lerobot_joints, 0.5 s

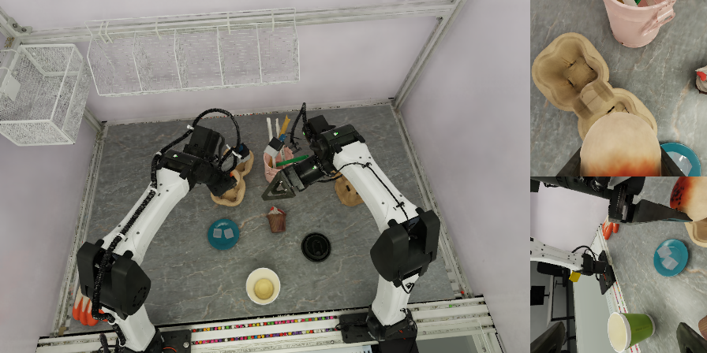R joints 17 115 107 -80 -63 -21, 327 -44 234, -26 86 -44, 48 -28 -83, 90. L joints -25 114 102 -54 11 32, 418 74 149, 27 -33 -91, -85 -52 -6, 52. Camera 54 -17 895, 43 -2 -90, -9 -100 -2
{"right_j1.pos": 17.4, "right_j2.pos": 115.1, "right_j3.pos": 107.1, "right_j4.pos": -80.1, "right_j5.pos": -63.3, "right_j6.pos": -20.6, "right_grip.pos": 99, "left_j1.pos": -24.6, "left_j2.pos": 113.7, "left_j3.pos": 101.9, "left_j4.pos": -54.5, "left_j5.pos": 10.8, "left_j6.pos": 32.2, "left_grip.pos": 57}

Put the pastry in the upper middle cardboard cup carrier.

{"right_j1.pos": 17.4, "right_j2.pos": 115.1, "right_j3.pos": 107.1, "right_j4.pos": -80.0, "right_j5.pos": -63.3, "right_j6.pos": -20.6, "right_grip.pos": 100, "left_j1.pos": -25.8, "left_j2.pos": 129.2, "left_j3.pos": 121.4, "left_j4.pos": -74.3, "left_j5.pos": 3.3, "left_j6.pos": 34.3, "left_grip.pos": 55}
